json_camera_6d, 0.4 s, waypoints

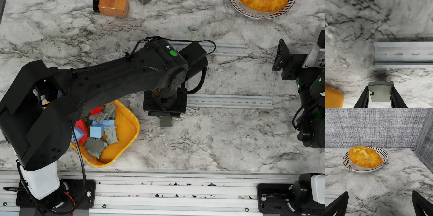R 346 -160 665, 6 -88 47, 100 3 -7, 92. L 9 16 714, 3 44 90, 100 5 -6, 31. Camera 712, -5 -30 -95
{"right": {"position": [0.346, -0.160, 0.665], "rotation": [-0.044, -0.470, -0.881, 0.997, 0.035, -0.069], "gripper": 0.092}, "left": {"position": [0.009, 0.016, 0.714], "rotation": [0.074, -0.898, 0.435, 0.997, 0.052, -0.062], "gripper": 0.031}}

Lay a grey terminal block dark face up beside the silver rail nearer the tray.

{"right": {"position": [0.346, -0.161, 0.665], "rotation": [-0.044, -0.470, -0.882, 0.997, 0.035, -0.068], "gripper": 0.092}, "left": {"position": [0.010, 0.015, 0.713], "rotation": [0.061, -0.898, 0.436, 0.998, 0.042, -0.051], "gripper": 0.021}}
